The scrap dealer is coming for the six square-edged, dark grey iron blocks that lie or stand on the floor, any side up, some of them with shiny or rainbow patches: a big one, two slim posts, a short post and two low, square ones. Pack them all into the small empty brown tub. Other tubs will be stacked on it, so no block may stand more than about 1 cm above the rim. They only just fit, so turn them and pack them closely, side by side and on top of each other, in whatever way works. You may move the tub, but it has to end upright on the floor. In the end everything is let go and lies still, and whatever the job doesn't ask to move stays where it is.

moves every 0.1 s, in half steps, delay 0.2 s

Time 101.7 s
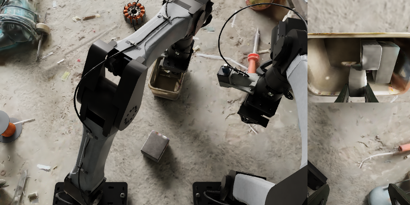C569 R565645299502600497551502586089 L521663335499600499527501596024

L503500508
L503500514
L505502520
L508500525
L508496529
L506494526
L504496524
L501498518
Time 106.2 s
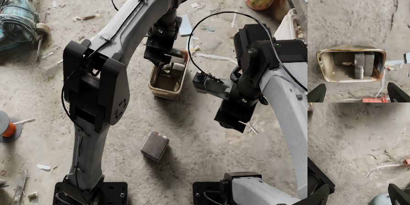C569 R549645295502600499546500589089 L509647341500600502526498597092

R440508470498514500500 L435506485496506502500
R425508465498512500500 L418506482496504502500
R450506474498514500500 L439500486
R452508473498516500500 L441496486
R440508472498512500500 L437498487500506500500
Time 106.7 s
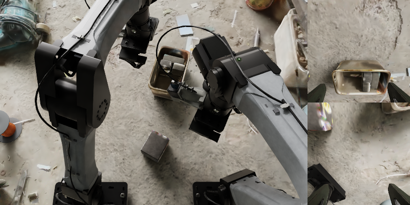C569 R535645291502600499546500589089 L493647340499600499525501597092

R425510467498510500500 L421500484498506500500
R450510480498512500500 L439498488
R447508484498516500500 L443500486500506500500
R435506483498514500500 L439502484500506500500
R418506480500510500500 L427502483498506500500
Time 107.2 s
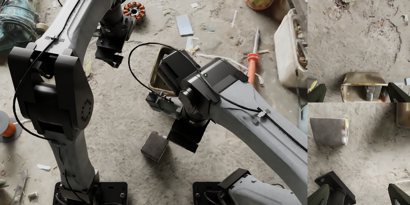C569 R523646285502600498547501588089 L479647340499600499525501597092

R439498492502512502500 L443500486
R444494496502512504500 L451500488500506500500
R444494496504512504500 L457502485500506500500
R439496494504508504500 L455500485
R448498496502508504500 L459500485
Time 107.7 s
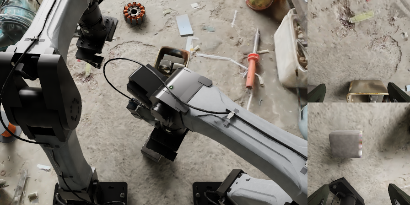C569 R512648280504600497548501588089 L467647340499600499526501597092

R456498499502508504500 L469500486
R466498502502508504500 L481502487
R476504504502506504500 L491502489
R482508505502506504500 L499502488
R488514505 L503502488
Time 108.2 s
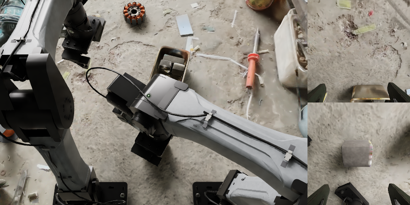C569 R505648279504600497550500587089 L459647340499600500527500596092

R492516501 L503502488
R498522498 L503502488
R502526496 L503500490
R504526496 L502500494
R504520496
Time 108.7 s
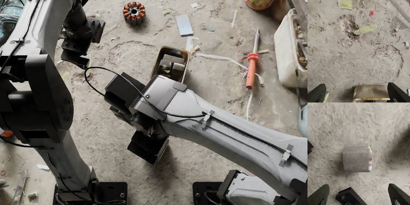C569 R502649280500600500551500586089 L459647339499600499527501596092

R504516496
R502514496
R502514496
R502512496
R502506498
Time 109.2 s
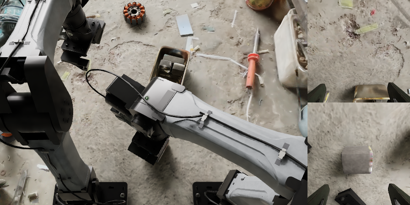C569 R502651280501600499551500586089 L459647338499600500528501596092

hold
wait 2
R498506498500498500500
R496512498
R498524498500496500500
R500534500
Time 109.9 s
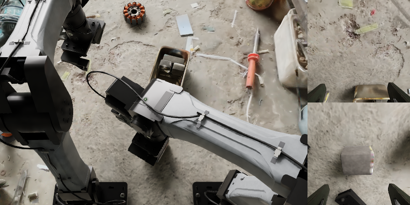C569 R502653279502600499551500586089 L459647338499600499528501596092

R504544498
R504544498
R504534498
R504528498
R502524500
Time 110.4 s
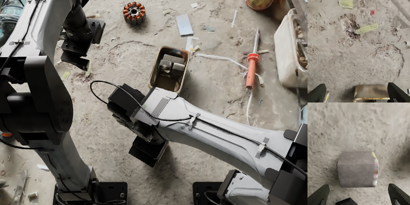C569 R502660279501600499551500586089 L459647338499600500528501596092

R502522498
R502516500
R502514500
R500514500
R502516500
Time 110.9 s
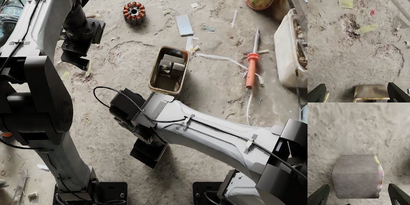C569 R502665279502600499551500586089 L459647338499600500528501596092

R502514500
R502512498
R502506500
hold
hold
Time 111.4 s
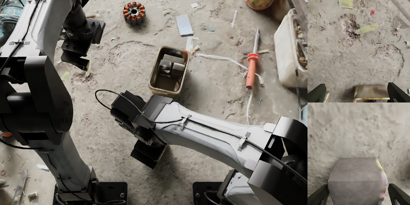C569 R502669279502600499551500586089 L459647338499600499528501596092

hold
R500500500500496500460
R500500500500498500460
R500500502500498500460
R502500504502498500460
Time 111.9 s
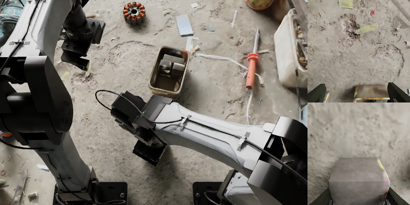C569 R502669279502600498551501586068 L459647338499600500528501596092

R502500504502498500460
R502500502502498500460
R483472513507498508490
R466444525513498517490
R466446525513498517490
R466446525511500517490
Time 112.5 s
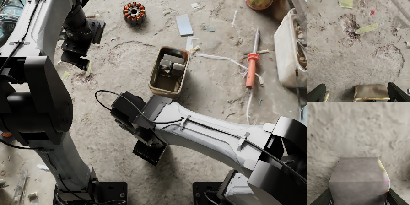C569 R502669279502600498550501586068 L459647338499600500528501596092

R466446525511502517490
R464446525511502519490
R462446525513502519490
R464446525513502519490
R475450518509504513490
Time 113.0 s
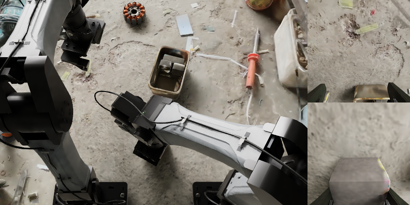C569 R502669279502600498549501587068 L459647338499600500528501596092

R491460509504504506490
R501458508500510500490
R507450514498518500490
R504430530502532504490
R499416546505544508490
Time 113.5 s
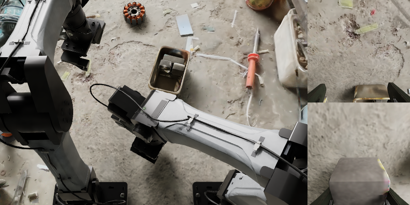C569 R501661279500600499549501587068 L459647338499600500528501596092

R500404556505552508490
R504402562505554508490
R507430574502556506490
R510460581500554502490
R512490587498554498490
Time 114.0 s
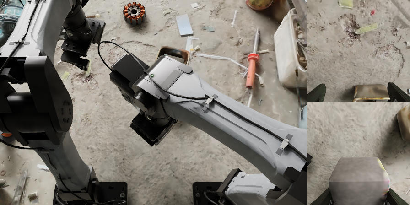C569 R503646287500600499568501574068 L459647338499600500528501596092

R513504589496554498490
R508506562498538498490
R509502564498538500490
R507500572498542500490
R503502562500536502490
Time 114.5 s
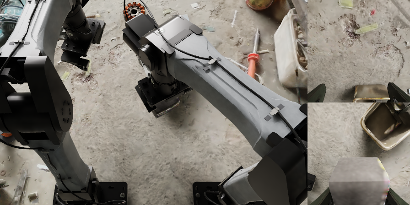C569 R507641303500600499588501548068 L459647338499600500528501596092

R507504566500538502490
R509502570498542502490
R506502560498536502490
R506502558500540502490
R506502554498544502490
